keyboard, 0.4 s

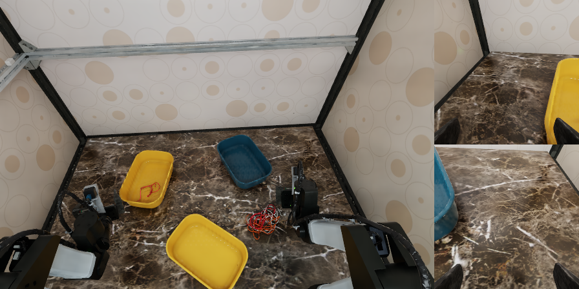R 269 739 428, 14 53 83, 99 -12 -8, 89. L -404 695 373, -35 18 92, 94 9 34, 93. Camera 808, -1 76 66, 100 1 0

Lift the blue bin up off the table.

R> a16 r48 w38 k8 q11 j5 x21
